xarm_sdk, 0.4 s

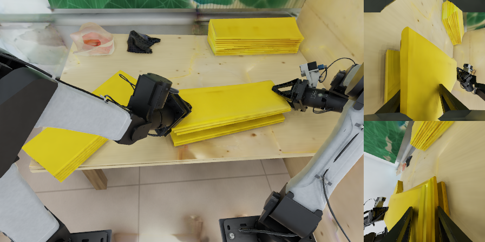R 397 -382 64, 65 66 -39, 14 -60 -79, 45. L 323 -59 70, 56 -57 -61, 17 -63 75, 62. Camera -81 1 569, 60 -9 -80, -10 -99 5
right.set_servo_cartesian([397.1, -381.6, 64.0, -116.1, -28.5, -31.5])
right.set_gripper_position(419)
left.set_servo_cartesian([323.0, -59.5, 69.5, 128.7, -14.7, 32.9])
left.set_gripper_position(576)

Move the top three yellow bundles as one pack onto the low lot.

right.set_servo_cartesian([394.9, -385.1, 57.9, -117.9, -27.9, -31.1])
right.set_gripper_position(388)
left.set_servo_cartesian([320.8, -60.0, 68.6, 128.9, -15.0, 31.6])
left.set_gripper_position(547)
